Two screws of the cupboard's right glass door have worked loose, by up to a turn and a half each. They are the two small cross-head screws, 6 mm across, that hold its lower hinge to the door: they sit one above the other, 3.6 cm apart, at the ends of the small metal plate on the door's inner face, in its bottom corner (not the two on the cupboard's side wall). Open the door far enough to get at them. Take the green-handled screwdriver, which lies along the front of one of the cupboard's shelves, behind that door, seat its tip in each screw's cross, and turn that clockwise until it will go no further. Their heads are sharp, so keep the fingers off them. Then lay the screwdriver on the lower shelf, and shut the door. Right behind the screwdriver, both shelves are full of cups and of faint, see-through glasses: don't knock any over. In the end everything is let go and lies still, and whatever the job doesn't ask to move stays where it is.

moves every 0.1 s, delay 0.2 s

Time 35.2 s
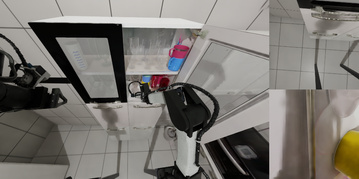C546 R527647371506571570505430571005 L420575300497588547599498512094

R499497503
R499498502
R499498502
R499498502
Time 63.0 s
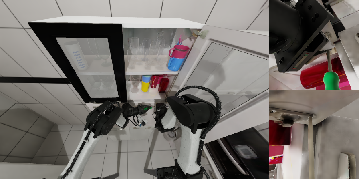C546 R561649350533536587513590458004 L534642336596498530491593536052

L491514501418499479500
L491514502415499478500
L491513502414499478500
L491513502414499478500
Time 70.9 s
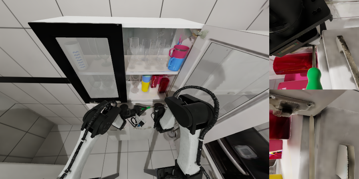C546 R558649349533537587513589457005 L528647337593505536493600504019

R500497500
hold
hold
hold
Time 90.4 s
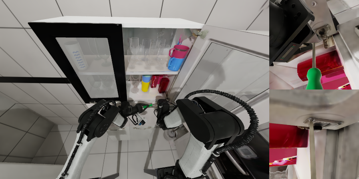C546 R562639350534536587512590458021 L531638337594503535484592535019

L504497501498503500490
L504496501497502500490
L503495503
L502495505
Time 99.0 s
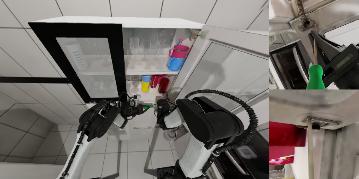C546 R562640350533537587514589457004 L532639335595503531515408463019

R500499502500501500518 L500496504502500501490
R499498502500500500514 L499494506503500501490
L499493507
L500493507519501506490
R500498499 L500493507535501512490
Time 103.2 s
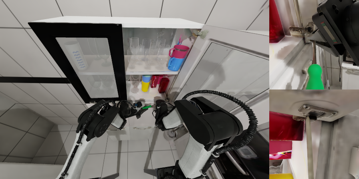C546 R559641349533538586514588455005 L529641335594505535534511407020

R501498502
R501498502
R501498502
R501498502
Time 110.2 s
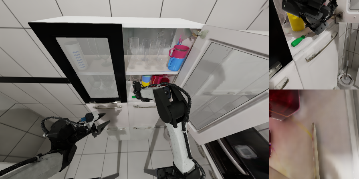C546 R541647370558561553503564423016 L465617304575517564564511424051

R505469429482480484500
R515469425480487498500
R529473426478497511500
R537481424476507522500
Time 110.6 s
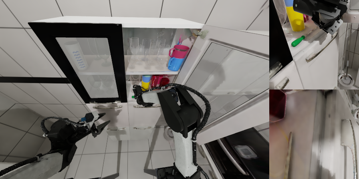C546 R543643354558563552517552417015 L465617304575517564564511424051

R540490415473513528500
R531497405472516530500
R522498399472518532500
R516495397475520532500
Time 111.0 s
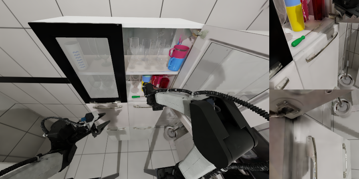C546 R554633335549579537503540409015 L465617304575517564564511424051

R513491396477523533500
R511486397481526532500
R510482399484528532500
R511477404490531529500
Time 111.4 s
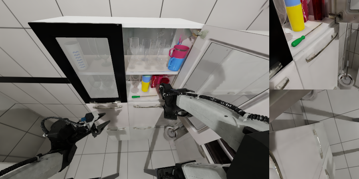C546 R564628311530595514473522406015 L465617304575517564564511424051

R511474410495533527500
R510474417501534522500
R508474424505533518500
R507475436509531512500
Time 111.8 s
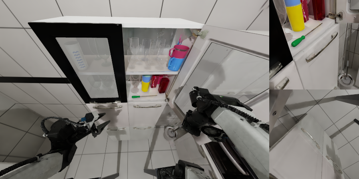C546 R575618287512599506435512425015 L465617304575517564564511424051

R509474447512529508500
R521473464516523503500
R532474476518519500500
R545478493521505497500
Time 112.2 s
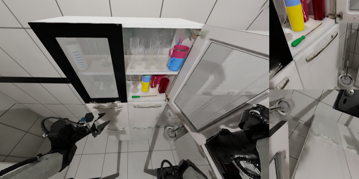C546 R586608265511599510408514464015 L465617304575517564564511424051

R556481507524494495500
R564487522529481492500
R569488532534474487500
R558490543538469484500
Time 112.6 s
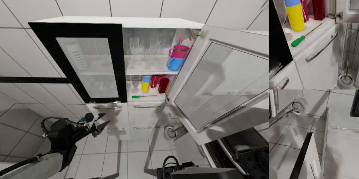C546 R601602257513597522403517484015 L465617304575517564564511424051

R547488550541467483500
R526490557544467487500
R511490559545469492500
R491490561546472499500
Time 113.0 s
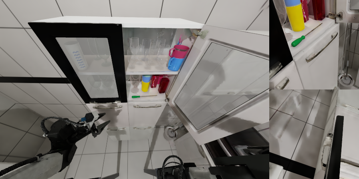C546 R619605266507586551409527468015 L465617304575517564564511424051

R477489562547475505500
R476486548537483505500
R479485530526491505500
R486482515518498502500
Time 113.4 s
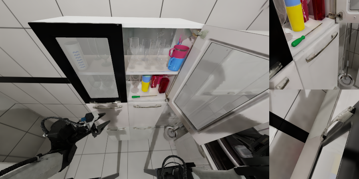C546 R619607281487563576419538455015 L465617304575517564564511424051

R488484511514500503500
R489487509512500504500
R489488508511501504500
R490489507510501504500
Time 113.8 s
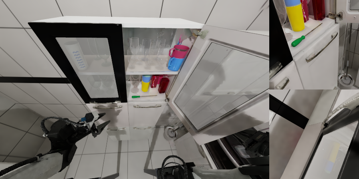C546 R618606284483555582422543455015 L465617304575517564564511424051

R494490506508501502500
R497490505506501500500
R499492503504501499500
R499495501
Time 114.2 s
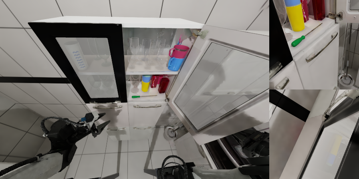C546 R615605286481549585420542457015 L465617304575517564564511424051

R499497500
hold
hold
hold
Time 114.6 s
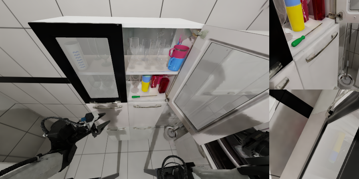C546 R615603287481546587420544459015 L465617304575517564564511424051

hold
R494504497497499502485
R488507495495499505485
R483510493492498507500
R481512491490497508500
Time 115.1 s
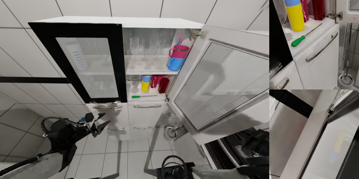C546 R614604287481546587420544459002 L465617304575517564564511424051

R478513490489496509500
R476514489488496510500
R474513490488495509500
R473511491488494508500
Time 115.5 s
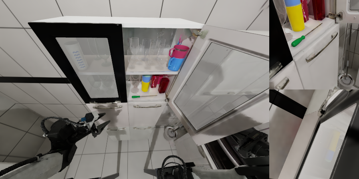C546 R610606285477549584418537456000 L465617304575517564564511424051

R470511492487492507500
R467511492486490507500
R462511492485488507500
R459511491484487506500
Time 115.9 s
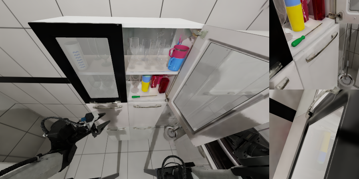C546 R604608284472554579419531450000 L465617304575517564564511424051

R454510491483486505500
R452509490482485503500
R452508490482484502500
R453507490483485501500
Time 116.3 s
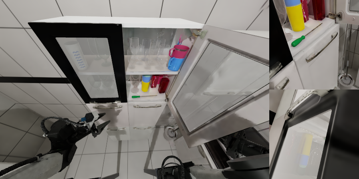C546 R593610284462562569426525437000 L465617304575517564564511424051

R453506491484485500500
R452505492484484499500
R450503495486484499500
R449502496488485500500
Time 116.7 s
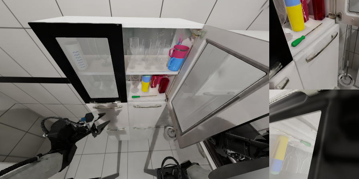C546 R578610284454570554441522422000 L465617304575517564564511424051

R452501499491487500500
R456500501494488499500
R460498506498489499500
R464497512502490498500
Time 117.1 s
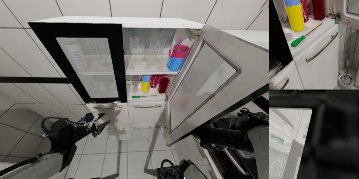C546 R561609284446575539461519410000 L465617304575517564564511424051

R467494519507491499500
R469491525510492500500
R471487530514493501500
R470484534516494502500
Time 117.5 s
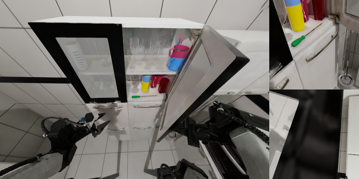C546 R546608285442576530480522405000 L465617304575517564564511424051

R470481538518495502500
R471479541520495503500
R470476547522497502500
R469474552524498502500
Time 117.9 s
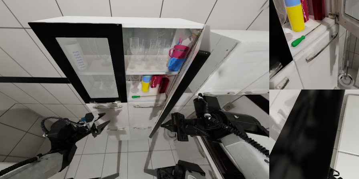C546 R535605288437572529492532405000 L465617304575517564564511424051

R467473558525500501500
R468473564526504500500
R469477571525508499500
R469479576525511498500
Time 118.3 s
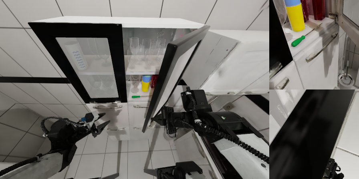C546 R523601295432566533501545411000 L465617304575517564564511424051

R472482579525515497500
R475482581525518497500
R478481583525521497500
R479480585526523497500
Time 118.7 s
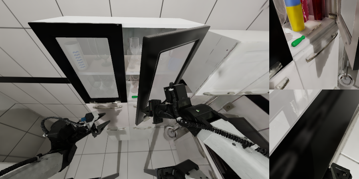C546 R512602307435565540503554416000 L465617304575517564564511424051

R481475587528524497500
R482468588530525498500
R487463584530525500500
R490460578530524501500
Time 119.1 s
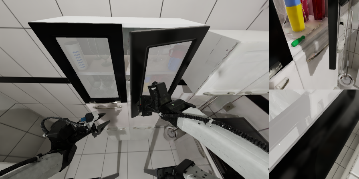C546 R505608322447567551500561421000 L465617304575517564564511424051

R494460569528522502500
R495459563527520503500
R496459556525518504500
R496460552523517504500
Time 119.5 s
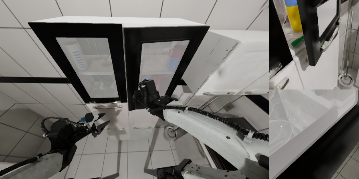C546 R502609335458562566495571430000 L465617304575517564564511424051

R497461544521514505500
R498462538519512506500
R499463532517510506500
R498465530515509506500
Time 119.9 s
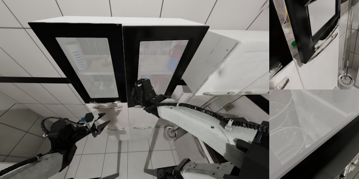C546 R502608342465558574492576436000 L465617304575517564564511424051

R498467529515509506500
R497467529515509506500
R498469526514508506500
R498472520512506505500
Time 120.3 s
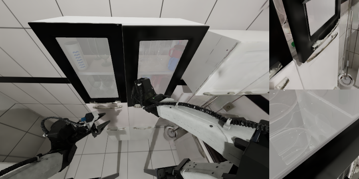C546 R502606344466556576490578438000 L465617304575517564564511424051

R499478514510504504500
R498484509507502504500
R498491505505501503500
R498495502502500502500
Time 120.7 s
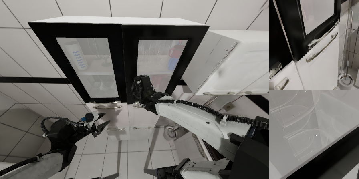C546 R502600349470548582485583446000 L465617304575517564564511424051

R498499500
hold
hold
R499500503
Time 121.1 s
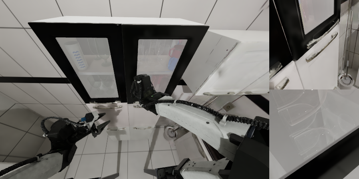C546 R501599350470545584483584448000 L465617304575517564564511424051

R499500506
R499500506
R498500507
R498499508
R499499507
R500498508
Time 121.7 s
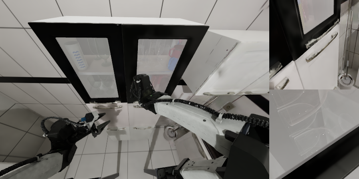C546 R501599351470545584483584448000 L465617304575517564564511424051

R501498509
R501498508
R502498509
R503498511
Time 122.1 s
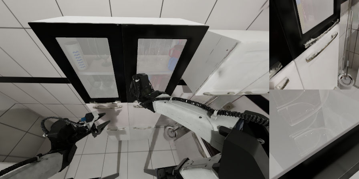C546 R499599352469545584483584448000 L465617304575517564564511424051

R504497512
R500500500500500500500
R500500500500500500500
hold
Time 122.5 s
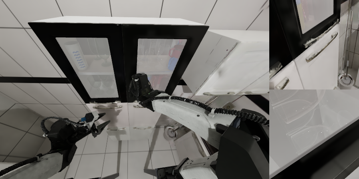C546 R498600352467547582484583446000 L465617304575517564564511424051

R502499501
R503500486501500499540
R503500471501500498540
R507495461505498494531
R511488454507496490508
R510492448507492485500
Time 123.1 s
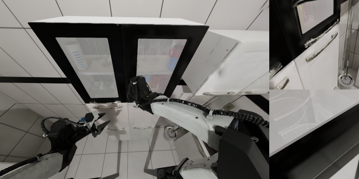C546 R497603348467548581486583445041 L465617304575517564564511424051

R509501446506491480500
R511510461503493482500
R511514476500496485500
R513517487497499488500
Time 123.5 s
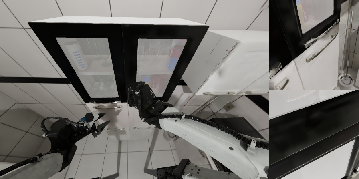C546 R497596335465541584495589455046 L465617304575517564564511424051

R512519489495499490500
R511519488495499491500
R510519488495499492500
R510517488495499493500
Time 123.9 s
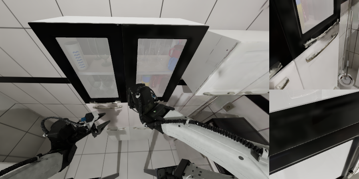C546 R497595334466540585500591458046 L465617304575517564564511424051

R507512491496499495500
R504507494497499497500
R502505497498499498500
R501505498
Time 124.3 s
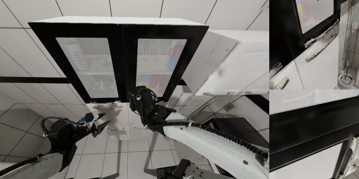C546 R499599331468544584505589455046 L465617304575517564564511424051

R500502499
hold
R499498500
R498498500
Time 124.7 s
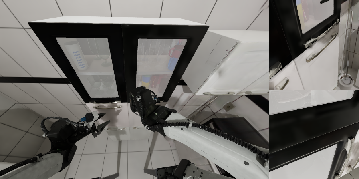C546 R500600331469546583507588453046 L465617304575517564564511424051

R498498500
R498499500
R498499500
R499499500
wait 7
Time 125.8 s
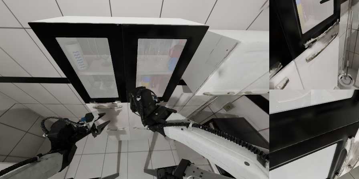C546 R500600330468546583507588453046 L465617304575517564564511424051

hold
hold
hold
hold
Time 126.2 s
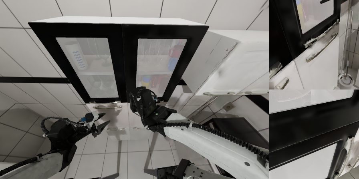C546 R500600330468546583508588453046 L465617304575517564564511424051

hold
hold
hold
hold
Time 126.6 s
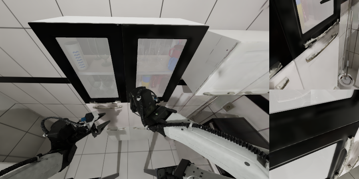C546 R500600330468546583508588453046 L465617304575517564564511424051

hold
hold
hold
hold
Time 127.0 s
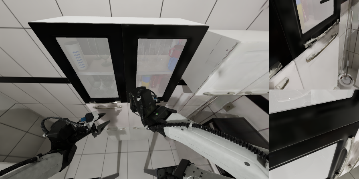C546 R500600330468546583507588454046 L465617304575517564564511424051

done
